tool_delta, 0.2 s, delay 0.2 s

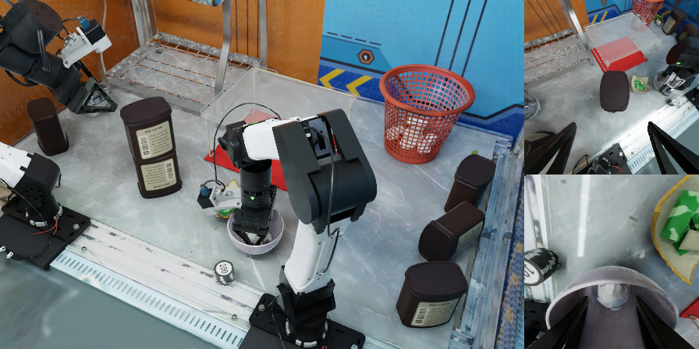R -11 763 648, 0 100 2, 20 -2 98, 61. L -304 524 785, 60 71 37, 54 -1 -84, 94. Camera 807, 0 68 73, 100 0 0

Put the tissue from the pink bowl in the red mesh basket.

R501502511501500501501 L499506513497503503501
